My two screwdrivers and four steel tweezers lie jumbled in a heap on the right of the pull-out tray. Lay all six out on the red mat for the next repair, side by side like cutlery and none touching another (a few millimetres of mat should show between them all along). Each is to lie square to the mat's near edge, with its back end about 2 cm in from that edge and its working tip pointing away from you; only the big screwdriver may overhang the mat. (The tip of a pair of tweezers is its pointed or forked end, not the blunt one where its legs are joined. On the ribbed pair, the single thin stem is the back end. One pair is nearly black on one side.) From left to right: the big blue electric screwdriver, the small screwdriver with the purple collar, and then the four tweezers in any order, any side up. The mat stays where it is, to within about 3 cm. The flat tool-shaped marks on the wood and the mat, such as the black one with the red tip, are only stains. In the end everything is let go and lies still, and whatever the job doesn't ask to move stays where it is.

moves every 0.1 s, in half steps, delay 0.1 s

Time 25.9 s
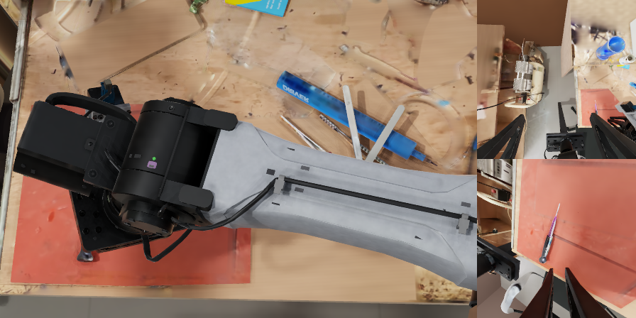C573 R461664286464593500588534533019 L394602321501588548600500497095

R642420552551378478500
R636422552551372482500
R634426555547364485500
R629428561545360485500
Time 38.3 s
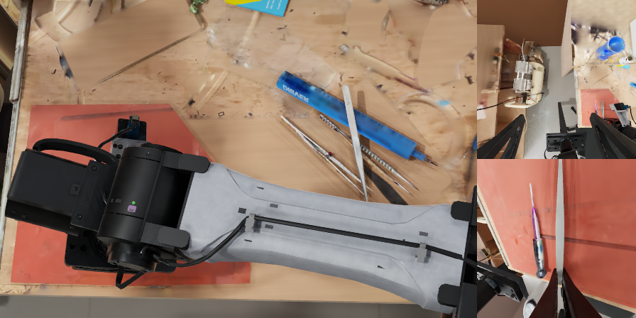C573 R456674280465594501593535495008 L394602321501588548600500497095

R504502502
R504502502
R504502502
R504502502
R504502502
hold
R504502502
hold
R504500500500500498514
R504498500500500498513
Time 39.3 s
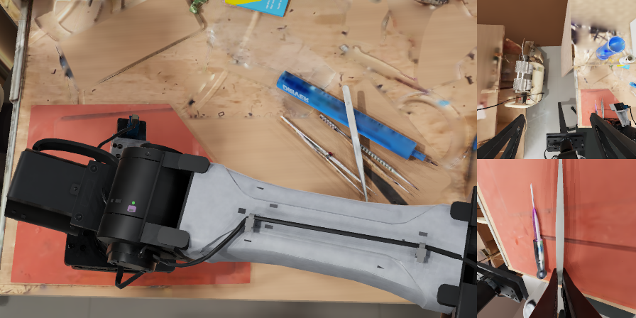C573 R455674280464593502593536496010 L394602321501588548600500497095

R506498502500500498509
R512498499
R514496499
R514492499
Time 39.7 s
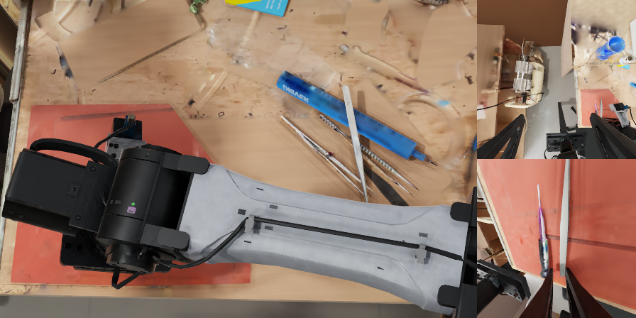C573 R454674280463593502593538496020 L394602321501588548600500497095

R514480501500500496500
R512468499500500498500
R510434499502500504500
R510402499503500510500
R508378499503500514500
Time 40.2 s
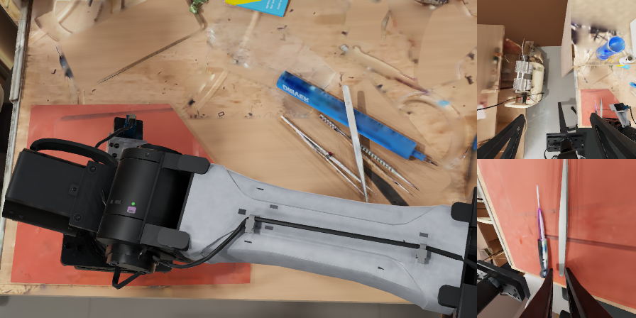C573 R455673280464593502593536496020 L394602321501588548600500497095

R500356500504500522500
R500374504503500518500
R509400507503498512500
R539430515504498496500
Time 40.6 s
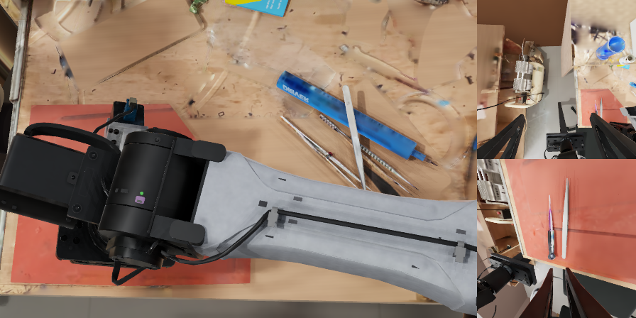C573 R456662280461592504592539496020 L394602321501588548600500497095

R568448521505496484500
R586448530507492479500
R597444537507492479500
R597442541509492485500
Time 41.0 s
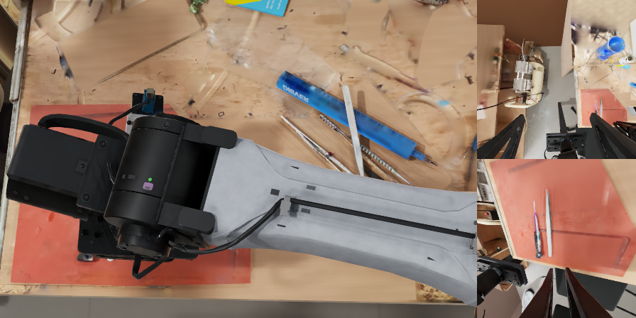C573 R466661282472596504596528497020 L394602321501588548600500497095

R593444539511490491500
R597450541514488493500
R596450547516486495500
R610462558518486495500
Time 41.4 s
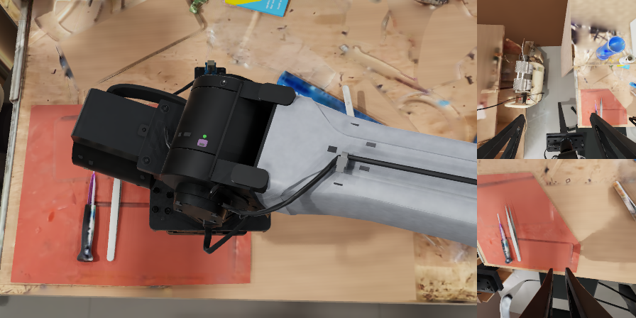C573 R485660287486599507599514500020 L394602321501588548600500497095

R623474567518484493500
R631488567519484489500
R621492570519482491500
R594498557518482493500
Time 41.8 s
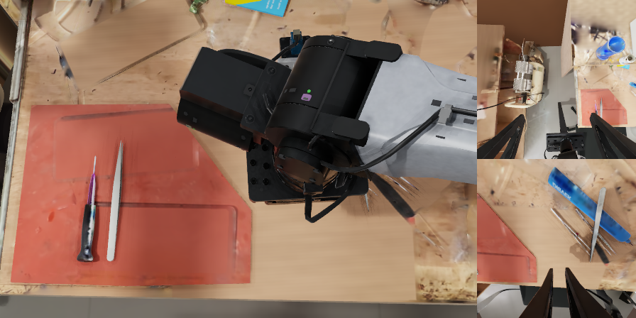C573 R509662296497599511600502505020 L394602321501588548600500497095

R574500549516484497500
R537492535514486503500
R512484525510488505500
R491472521509492509500
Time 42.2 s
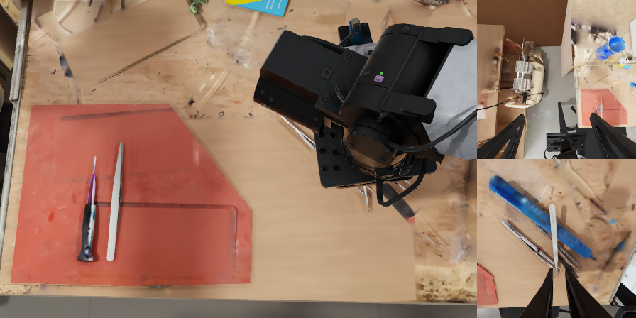C573 R524667301505599515599494509020 L394602321501588548600500497095

R485468515507494512500
R489468513505496510500
R491468511505496508500
R493468509505498508500
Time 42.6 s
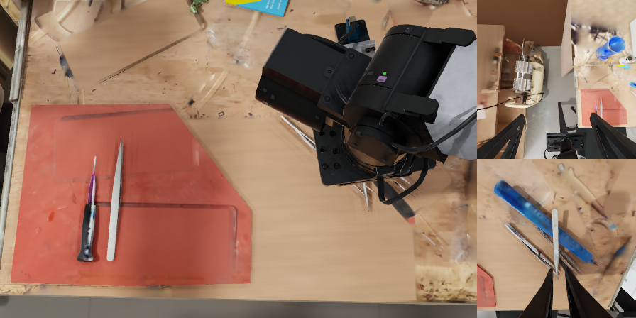C573 R523667302503598517599495512020 L394602321501588548600500497095

R493468509505498508500
R493472509503498508500
R494478506502498506500
R494490502
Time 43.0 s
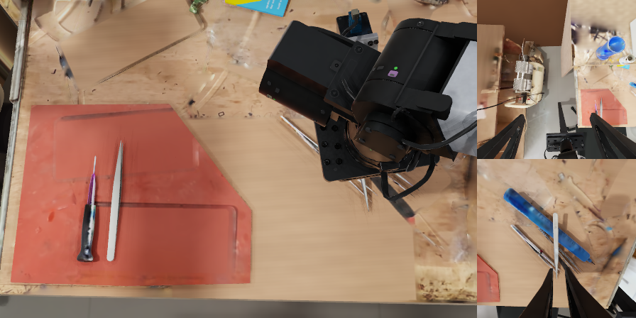C573 R523664303501598519599497512020 L394602321501588548600500497095

R492494501
R494496498
R494498498
R498500496
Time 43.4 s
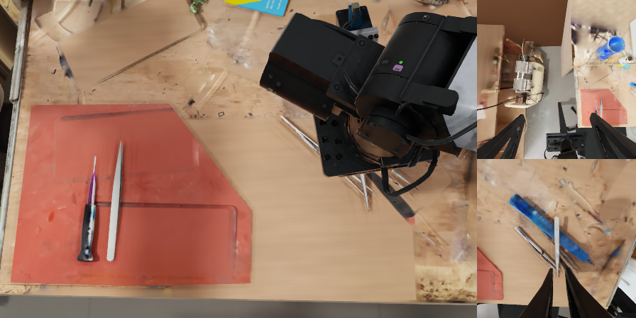C573 R522663304500598519599498513020 L394602321501588548600500497095

R498502496
hold
R498510502496502500500
R498518506
R496532504
R498546504494502500500
R498558504
